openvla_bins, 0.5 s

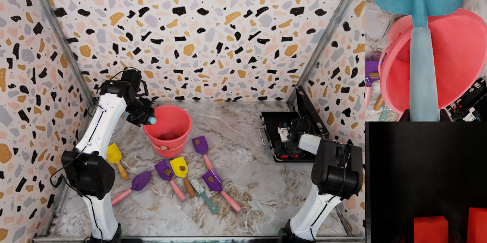R 480 139 1005, 10 28 95, 99 -8 -8, 43. L -128 -7 824, 33 36 87, 47 -87 18, 23. Camera 876, 0 -65 -76

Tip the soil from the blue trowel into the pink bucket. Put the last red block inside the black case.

128 128 127 127 128 128 122 88 143 163 123 103 142 36
